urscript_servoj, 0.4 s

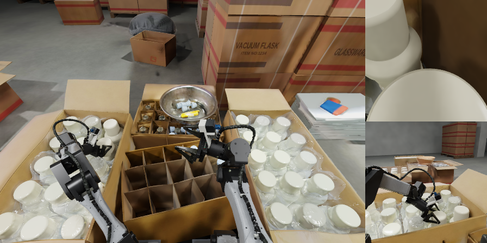R joints -2 63 46 41 -73 24, 273 -21 702, 31 94 12, 95 -31 -2, 92. L joints 41 133 101 -29 49 54, 482 418 381, 73 -37 -58, -44 -90 1, 93. Camera -80 -5 1142, 70 -3 -71, -2 -100 2
servoj([-0.0394, 1.1014, 0.7944, 0.7200, -1.2692, 0.4107]) # right
rq_move(3) # right
servoj([0.7073, 2.3300, 1.7613, -0.5143, 0.8466, 0.9371]) # left
rq_move(2) # left

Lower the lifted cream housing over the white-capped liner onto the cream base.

rq_move(0) # right
servoj([0.7874, 2.2303, 1.7968, -0.7780, 0.8698, 1.0523]) # left
rq_move(0) # left
